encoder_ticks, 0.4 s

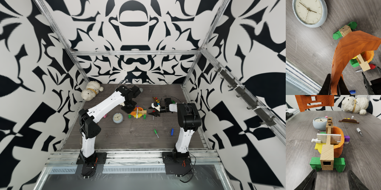R joints 2 115 58 -14 -71 -71, 350 -129 65, 6 95 -30, 100 -6 3, 53. L joints -43 119 119 -87 0 -96, 290 35 167, 0 0 -100, 81 -59 0, 9. Camera -54 -57 801, 63 -1 -78, -1 -100 1
2071,3351,2707,1889,1238,1237,53,1561,3405,3403,1057,2045,956,9

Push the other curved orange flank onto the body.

2073,3362,2713,1877,1210,1237,53,1561,3402,3398,1060,2047,958,0
